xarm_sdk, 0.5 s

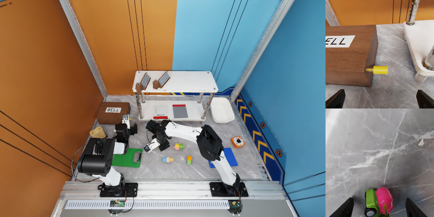R 257 82 20, 7 10 -99, 82 57 11, 70. L 389 306 81, 93 8 -37, 5 -99 -9, 96. Camera -143 75 863, 65 -1 -76, -1 -100 1
right.set_servo_cartesian([256.5, 82.5, 20.4, 173.8, -2.3, 125.0])
right.set_gripper_position(625)
left.set_servo_cartesian([389.3, 305.9, 80.6, -166.6, -67.7, -9.6])
left.set_gripper_position(850)

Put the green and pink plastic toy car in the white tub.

right.set_servo_cartesian([256.5, 82.5, 20.4, 173.8, -2.3, 125.1])
right.set_gripper_position(0)
left.set_servo_cartesian([389.3, 305.9, 80.7, -166.6, -67.7, -9.7])
